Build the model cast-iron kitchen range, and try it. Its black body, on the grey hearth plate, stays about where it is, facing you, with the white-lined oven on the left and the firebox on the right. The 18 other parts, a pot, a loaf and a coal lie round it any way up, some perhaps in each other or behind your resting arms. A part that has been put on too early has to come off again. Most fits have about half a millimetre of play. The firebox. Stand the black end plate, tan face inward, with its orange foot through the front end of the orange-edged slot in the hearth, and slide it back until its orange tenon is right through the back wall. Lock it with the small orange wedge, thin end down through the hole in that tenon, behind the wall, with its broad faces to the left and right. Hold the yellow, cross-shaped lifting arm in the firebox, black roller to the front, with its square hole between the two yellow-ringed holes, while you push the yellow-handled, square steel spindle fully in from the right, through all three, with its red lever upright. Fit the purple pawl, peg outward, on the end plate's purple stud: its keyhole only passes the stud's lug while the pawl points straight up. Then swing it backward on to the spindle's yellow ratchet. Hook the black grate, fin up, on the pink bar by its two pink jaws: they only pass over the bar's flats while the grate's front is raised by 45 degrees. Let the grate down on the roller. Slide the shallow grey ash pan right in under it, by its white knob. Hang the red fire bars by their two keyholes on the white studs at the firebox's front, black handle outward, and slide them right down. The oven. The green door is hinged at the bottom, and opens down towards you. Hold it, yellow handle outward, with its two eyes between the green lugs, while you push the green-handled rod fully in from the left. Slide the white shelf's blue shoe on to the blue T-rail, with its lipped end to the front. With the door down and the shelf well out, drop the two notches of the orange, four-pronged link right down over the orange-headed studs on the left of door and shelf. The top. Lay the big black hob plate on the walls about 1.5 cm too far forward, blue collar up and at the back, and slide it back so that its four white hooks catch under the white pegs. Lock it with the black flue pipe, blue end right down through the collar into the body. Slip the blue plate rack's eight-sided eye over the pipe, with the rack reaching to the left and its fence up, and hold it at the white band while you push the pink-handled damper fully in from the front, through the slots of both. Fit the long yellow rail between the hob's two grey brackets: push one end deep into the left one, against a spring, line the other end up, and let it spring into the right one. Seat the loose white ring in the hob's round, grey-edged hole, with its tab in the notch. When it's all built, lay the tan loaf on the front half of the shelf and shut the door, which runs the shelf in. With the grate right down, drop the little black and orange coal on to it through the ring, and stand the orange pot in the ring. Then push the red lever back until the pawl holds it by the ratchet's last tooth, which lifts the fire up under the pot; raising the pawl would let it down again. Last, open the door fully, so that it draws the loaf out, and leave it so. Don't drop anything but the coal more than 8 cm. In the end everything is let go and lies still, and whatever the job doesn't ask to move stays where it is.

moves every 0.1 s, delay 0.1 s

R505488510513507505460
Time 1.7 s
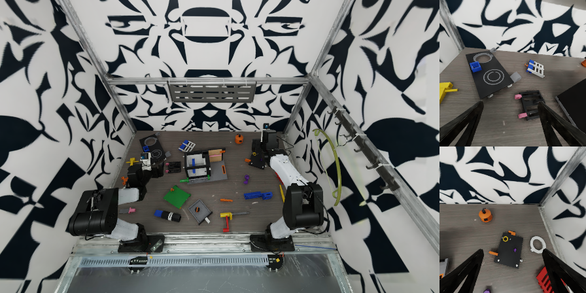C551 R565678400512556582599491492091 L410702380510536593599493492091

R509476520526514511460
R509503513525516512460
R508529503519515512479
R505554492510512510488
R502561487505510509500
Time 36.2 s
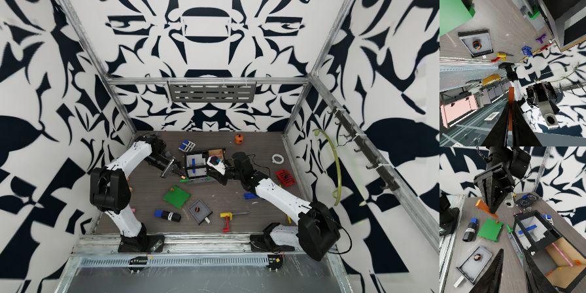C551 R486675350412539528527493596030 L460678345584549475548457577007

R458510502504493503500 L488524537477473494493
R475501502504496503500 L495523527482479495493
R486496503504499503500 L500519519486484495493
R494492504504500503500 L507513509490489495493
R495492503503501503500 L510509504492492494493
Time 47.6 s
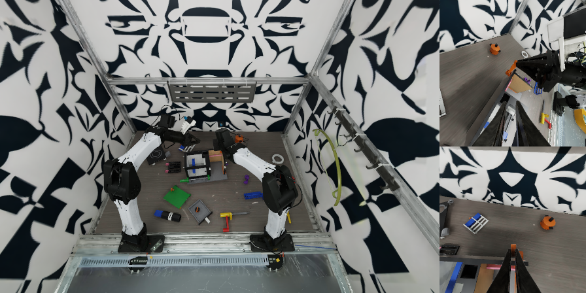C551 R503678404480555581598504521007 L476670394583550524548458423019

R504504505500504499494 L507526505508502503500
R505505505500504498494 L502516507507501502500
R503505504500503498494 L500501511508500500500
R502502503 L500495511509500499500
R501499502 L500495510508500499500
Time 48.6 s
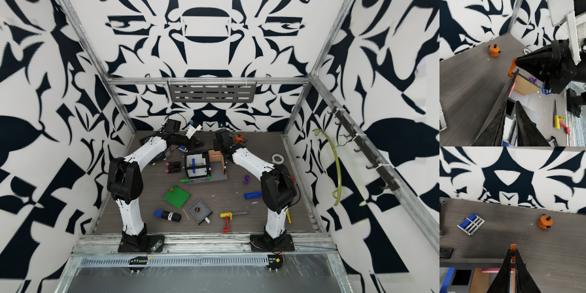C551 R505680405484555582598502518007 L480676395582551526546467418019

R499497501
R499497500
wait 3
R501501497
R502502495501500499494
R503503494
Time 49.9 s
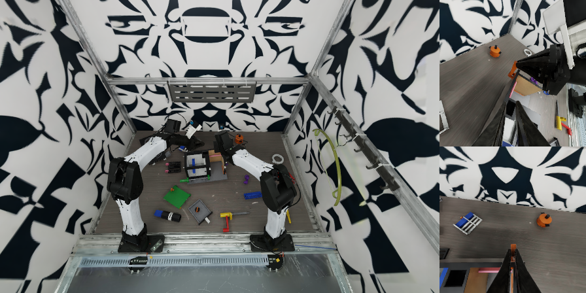C551 R506683404486555582599500516007 L480676395582550526546468417019

R502494493
R502496493
R501497492
R502497492
R501497494
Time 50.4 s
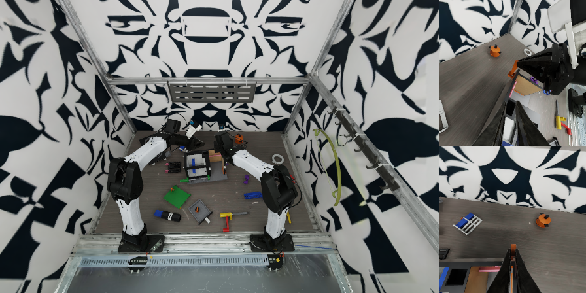C551 R506682403487555583599500516007 L479677395582551526546468418019

R500497497
hold
R500502499
R500502499
hold
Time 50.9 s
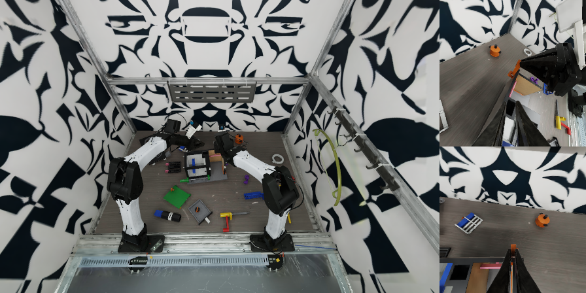C551 R506681402487554583599500516007 L479677395582551526546467418019

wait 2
R503501501
R506502502500500502494
R506502502
R504500502
R502498502
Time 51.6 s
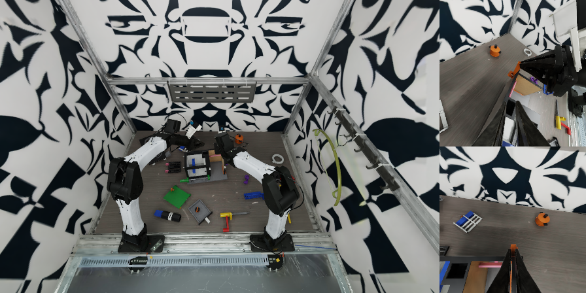C551 R507682401487554583599499516007 L479677395582551526546467418019

R502498502
R502498502
R502498502
R501498502
hold
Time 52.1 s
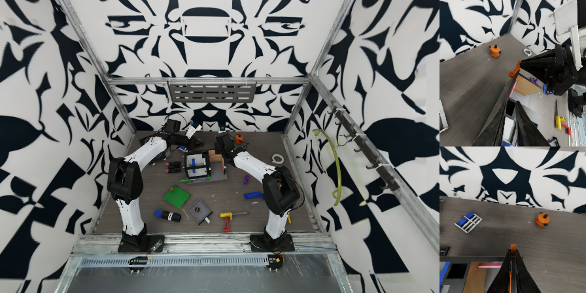C551 R507682402486554583599500517007 L479677395582551526546467418019

hold
hold
R500502501
R500504501
R501506501
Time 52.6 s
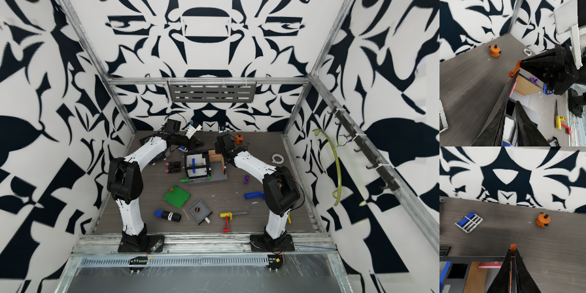C551 R507682402485554583599501517007 L479677395582551526546467418019

R501508500
R501507500
R500505500
R500504500
R500504500
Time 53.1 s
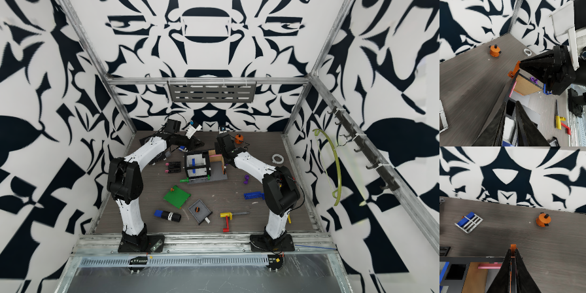C551 R507682402485553583599501517007 L479677395582551526546467418019

R500505500
R500504500
R500504500
R500504500
R500504500
R500504500
R500504500
R500503500
R500503500
R500503500
R500503500
R500503500
R500502501
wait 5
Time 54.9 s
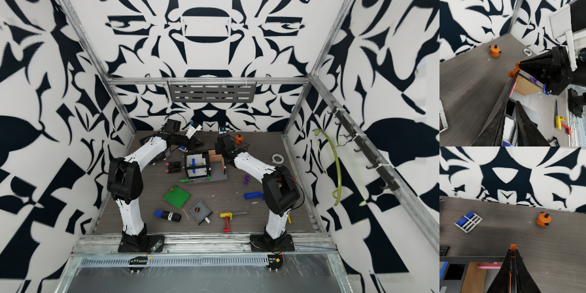C551 R507683402485554583599501517007 L479677395582551526546467418019

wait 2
R500501500
R500503500
R500505500
R500507500
R501508499
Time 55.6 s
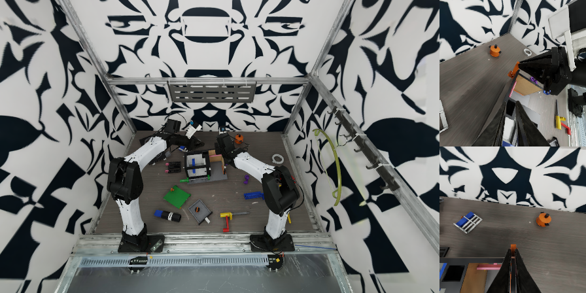C551 R507684402485553583599501517007 L479677395582551526546467418019

R500500500
hold
R500500499
hold
R500503498498500499494
R501507497496500499494
R498506497496497500494
R496505497497495500494
R490502496498493502494
R485500494498492503494
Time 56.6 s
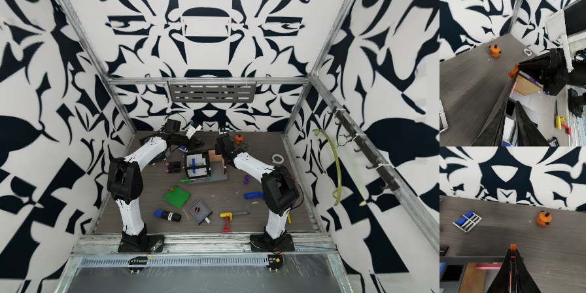C551 R507685402485554583599501517007 L479677395582551526546467418019

R486500495498496503494
R489499496499500502494
R494500497499501501494
R498500499499502500494
R503501499498499498494
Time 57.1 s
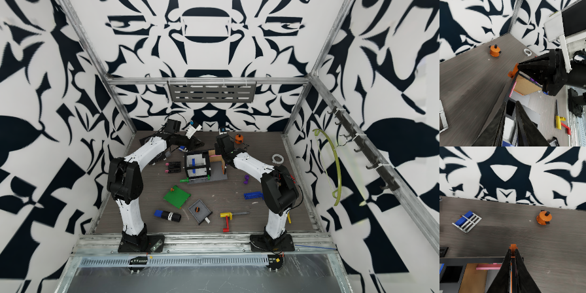C551 R507685402486554583599502515007 L479677395582551526546467418019

R508501500498497496494
R511501501498498495494
R512501500499499495494
R510501499499502495494
R509500498499505495494
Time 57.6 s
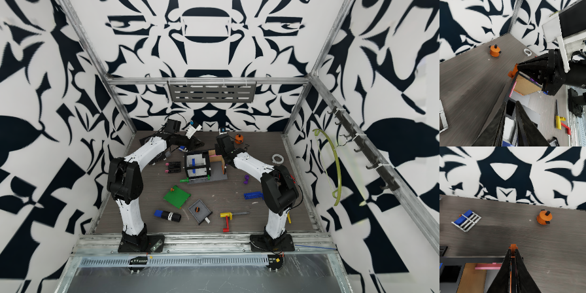C551 R507686402486555582599502516007 L479677395582551526546467418019

R506500498499504496494
R503499498499503497494
R501499498499502498494
R498498498499500499494
R499498498
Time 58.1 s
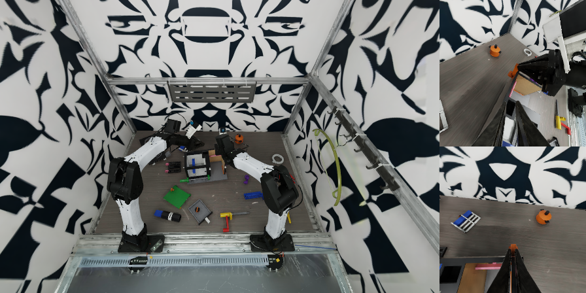C551 R507686402487555582599502515007 L479677395582551526546467418019

R499498499
R499498499
R499498498
R499498498
R499498499
R499498499
R499498499
hold
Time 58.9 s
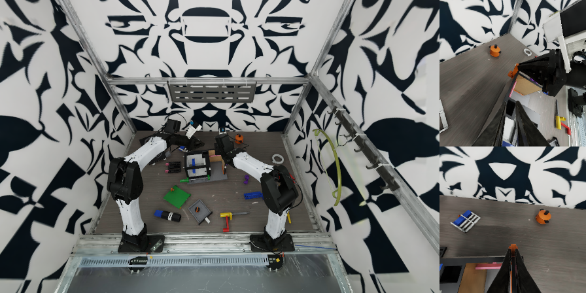C551 R507685402488556582599501514007 L479677395582551526546467418019

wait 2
R500501500501499500494
R501502502502498501494
R501502502502498501494
R501502502502498501494
R501502501
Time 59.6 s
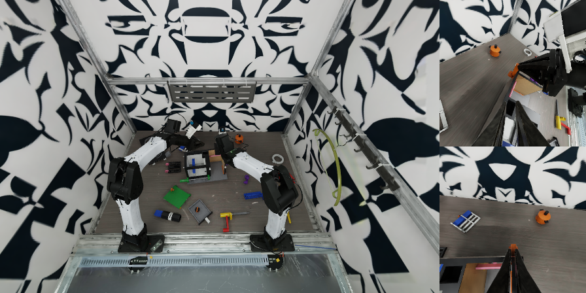C551 R507685402488555582599501514007 L479677395582551526546467418019

R501501501
R501501501
hold
hold
R499498501
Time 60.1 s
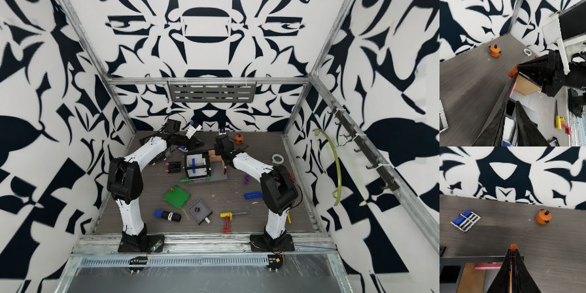C551 R507686402487555583599500515007 L479677395582551526546467418019

R500497501
R500497501
R500497500
R500497500
R500497500
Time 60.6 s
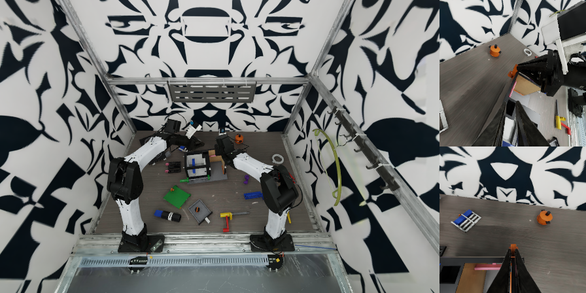C551 R507686402486555583599501516007 L479677395582551526546467418019

R500497500
R500497500
R500497500
R500497500
R500497500
R500497500
R500497500
R500497500
R500498500
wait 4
R499503499500500501494
R499506498499499502494
R499509497
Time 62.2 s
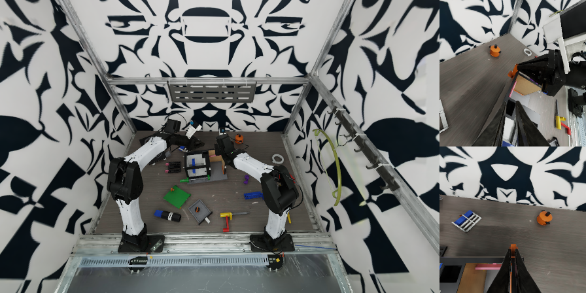C551 R507686402486554583599501516007 L479677395582551526546467418019

R499509497
R500510498
R500511499
R500510500
R500512499
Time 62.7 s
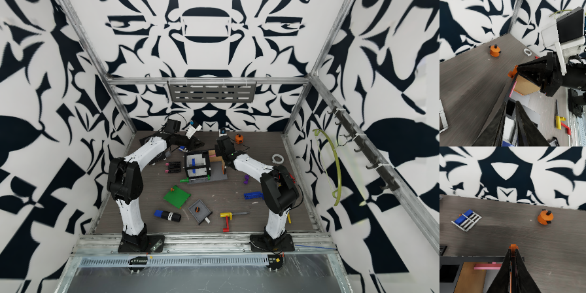C551 R507688402485554583599502517007 L479677395582551526546467418019

R500514499
R500517498498501499494
R500515499
R499517498
R499519498497500499494
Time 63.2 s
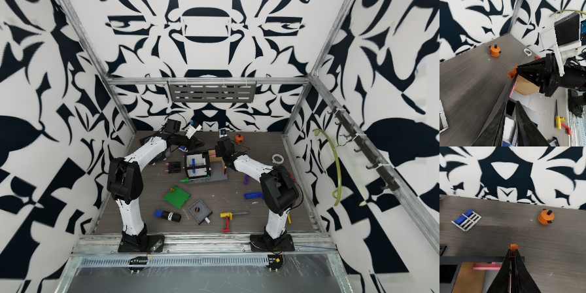C551 R507689402484553583598502517007 L479677395582551526546467418019

R499522497497500499494
R499522497496500498494
R499521497496500498494
R499521497496500498494
R499521497496500498494
